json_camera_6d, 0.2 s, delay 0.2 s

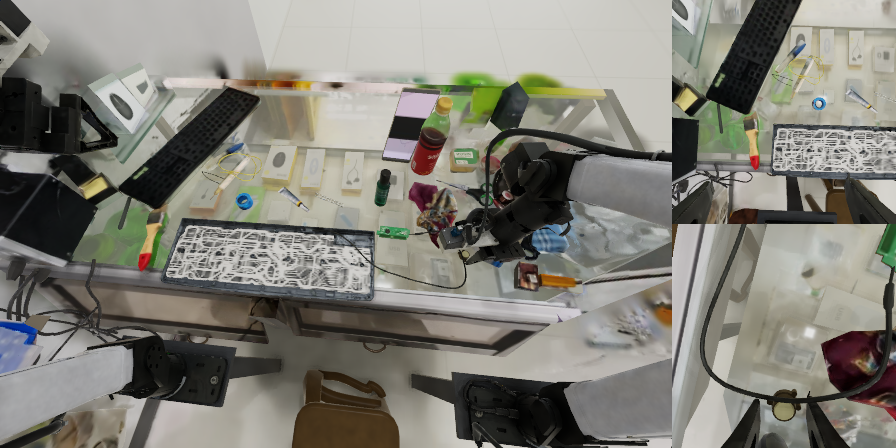R 268 59 558, -27 51 82, -20 -86 47, 31. L -337 -109 348, 6 -2 100, 100 6 -6, 92. Camera 555, -4 -45 -89
{"right": {"position": [0.268, 0.059, 0.558], "rotation": [-0.942, 0.035, -0.333, -0.198, -0.861, 0.469], "gripper": 0.031}, "left": {"position": [-0.337, -0.109, 0.348], "rotation": [0.055, -0.998, -0.028, 0.997, 0.056, -0.056], "gripper": 0.092}}

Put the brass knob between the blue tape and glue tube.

{"right": {"position": [0.268, 0.059, 0.558], "rotation": [-0.943, 0.033, -0.332, -0.195, -0.862, 0.469], "gripper": 0.007}, "left": {"position": [-0.337, -0.109, 0.347], "rotation": [0.055, -0.998, -0.029, 0.997, 0.057, -0.056], "gripper": 0.092}}
